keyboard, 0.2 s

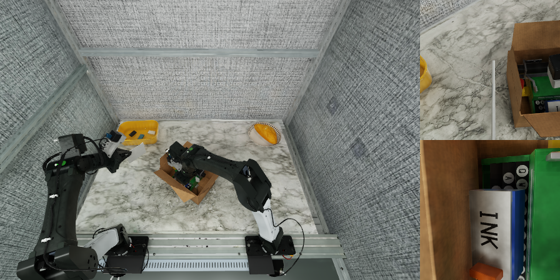R -120 772 385, -26 96 6, 60 12 79, 31. L -326 585 406, 52 55 66, 76 6 -65, 2. Camera 873, 0 78 63, 100 0 0

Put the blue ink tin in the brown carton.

R> d7 r23 s1 k1 l1 x1 L> d2 w2 q1 j6 x2
